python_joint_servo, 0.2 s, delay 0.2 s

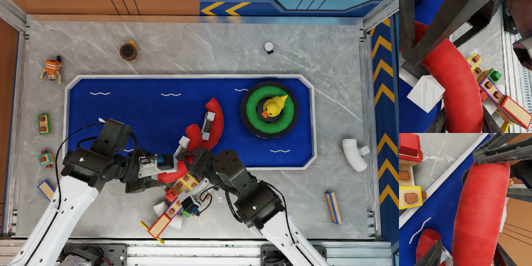R joints 39 90 58 -12 -21 -97, 295 9 141, 30 70 -65, 44 50 74, 58. L joints -21 97 75 -64 43 58, 254 86 143, -20 -66 -73, -95 -6 32, 41. Camera 301 -10 860, 10 -1 -100, 1 -100 1
right.servo_j([0.678, 1.579, 1.011, -0.218, -0.365, -1.695])
right.gripper.move(0.058)
left.servo_j([-0.370, 1.701, 1.301, -1.119, 0.757, 1.005])
left.gripper.move(0.041)

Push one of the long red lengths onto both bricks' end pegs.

right.servo_j([0.672, 1.572, 1.019, -0.221, -0.360, -1.679])
left.gripper.move(0.000)
